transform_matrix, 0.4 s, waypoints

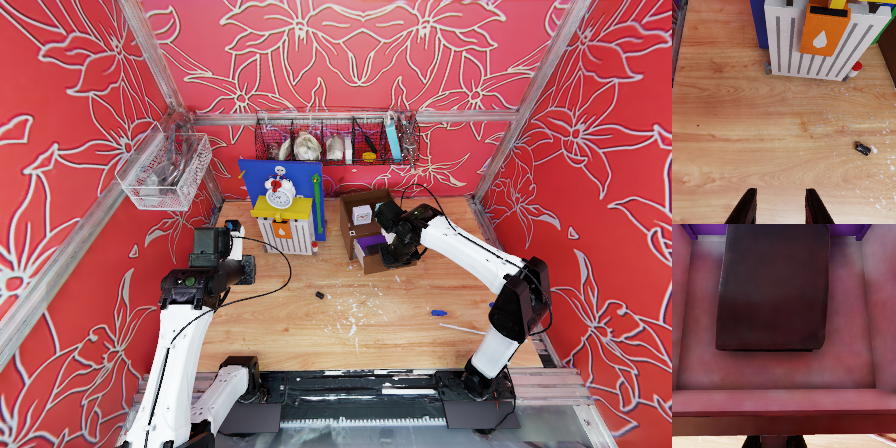R 294 -105 170, 19 4 -98, 19 -98 0, 12. L 230 301 270, 65 -1 -76, 0 -100 1, 29. Camera -153 63 862, 66 0 -75, -1 -100 -1
right matrix: 0.964 0.191 0.187 0.294 0.188 -0.982 0.037 -0.105 0.190 0.000 -0.982 0.170; gripper: 0.012
left matrix: 0.763 -0.001 0.646 0.230 0.004 -1.000 -0.005 0.301 0.646 0.006 -0.763 0.270; gripper: 0.029

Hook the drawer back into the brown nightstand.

right matrix: 0.940 0.182 0.287 0.300 0.173 -0.983 0.056 -0.102 0.292 -0.003 -0.956 0.159; gripper: 0.000
left matrix: 0.763 -0.001 0.646 0.230 0.003 -1.000 -0.005 0.301 0.646 0.006 -0.763 0.269; gripper: 0.030
